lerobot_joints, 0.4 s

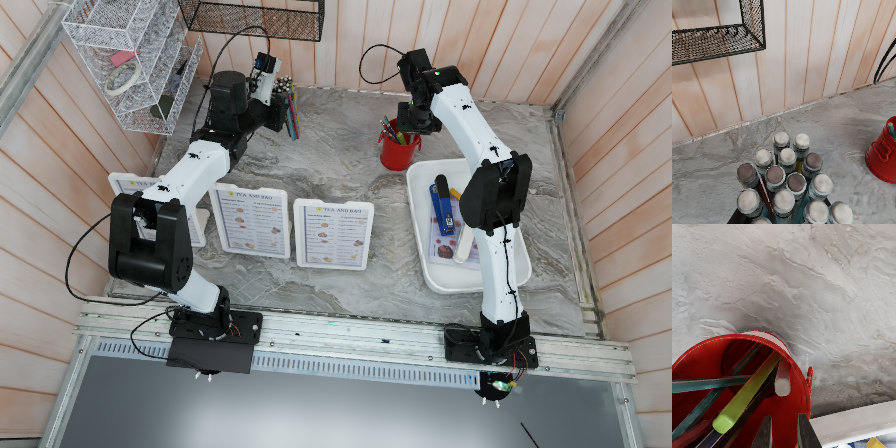R joints 24 136 135 -71 13 23, 499 -120 137, 37 -6 -93, -3 -100 6, 16. L joints -7 85 61 5 18 5, 459 196 259, 85 -41 -33, -43 -90 1, 31. Camera -188 38 921, 46 2 -89, 8 -100 2
{"right_j1.pos": 24.5, "right_j2.pos": 135.8, "right_j3.pos": 135.5, "right_j4.pos": -70.7, "right_j5.pos": 12.8, "right_j6.pos": 23.1, "right_grip.pos": 17, "left_j1.pos": -6.6, "left_j2.pos": 85.0, "left_j3.pos": 61.0, "left_j4.pos": 4.8, "left_j5.pos": 17.8, "left_j6.pos": 4.7, "left_grip.pos": 33}

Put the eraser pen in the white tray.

{"right_j1.pos": 24.1, "right_j2.pos": 141.0, "right_j3.pos": 139.1, "right_j4.pos": -70.2, "right_j5.pos": 13.0, "right_j6.pos": 22.1, "right_grip.pos": 16, "left_j1.pos": -6.6, "left_j2.pos": 85.0, "left_j3.pos": 61.0, "left_j4.pos": 4.8, "left_j5.pos": 17.8, "left_j6.pos": 4.7, "left_grip.pos": 0}
